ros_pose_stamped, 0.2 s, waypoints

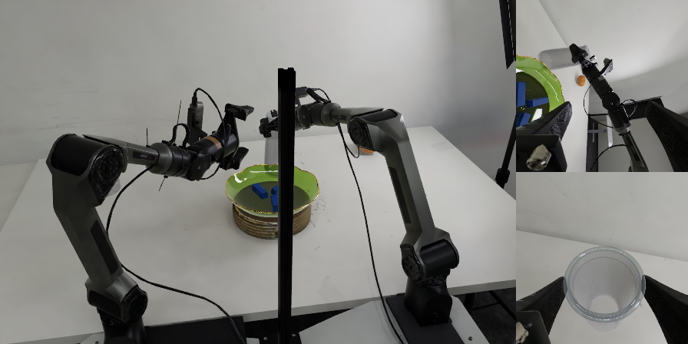R 611 -109 158, 83 25 -50, 29 -96 0, 100. L 348 18 276, 78 -62 -8, -3 -16 99, 99. Camera -665 126 747, 86 -12 -50, -15 -99 -2
right_pose: {position: {x: 0.6106, y: -0.1095, z: 0.1582}, orientation: {x: -0.857, y: -0.127, z: -0.493, w: 0.075}}
right_gripper: {position: 0.0995}
left_pose: {position: {x: 0.3482, y: 0.0182, z: 0.2761}, orientation: {x: 0.683, y: 0.269, z: 0.337, w: 0.589}}
left_gripper: {position: 0.0995}

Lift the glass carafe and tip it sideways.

right_gripper: {position: 0.0997}
left_pose: {position: {x: 0.3504, y: 0.0219, z: 0.2829}, orientation: {x: 0.668, y: 0.260, z: 0.354, w: 0.601}}
left_gripper: {position: 0.0998}
